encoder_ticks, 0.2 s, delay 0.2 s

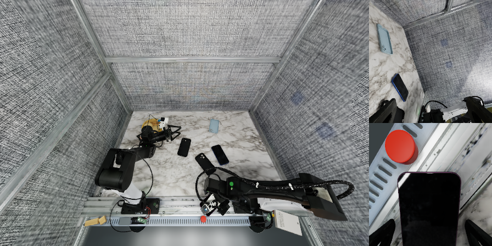R joints 75 73 32 -37 -13 -49, 18 -89 18, -16 23 -96, 81 58 0, 93. L joints -9 97 40 59 62 -76, 360 97 214, 33 -94 2, -27 -7 96, 93. Camera -60 64 795, 64 0 -77, -1 -100 0
2907,2884,2409,1623,1902,1495,93,1948,3154,2499,2722,2752,1186,93

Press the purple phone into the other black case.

2907,2884,2409,1622,1902,1495,94,1957,3160,2488,2791,2781,1174,94
